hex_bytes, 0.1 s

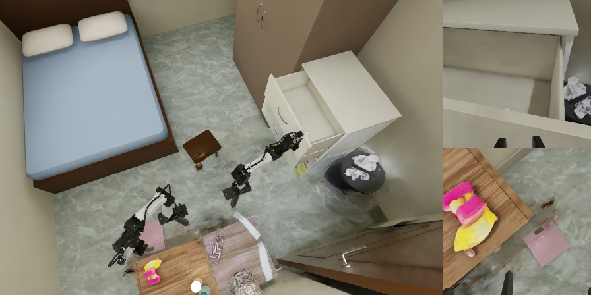R -484 1373 -29, -19 85 -49, -94 -2 33, 94. L 512 1324 645, 82 19 54, 55 0 -83, 18. Camera 1778, 0 92 40, 100 0 0

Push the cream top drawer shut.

8008008008008008000006E382481A7EE7FC800E5F
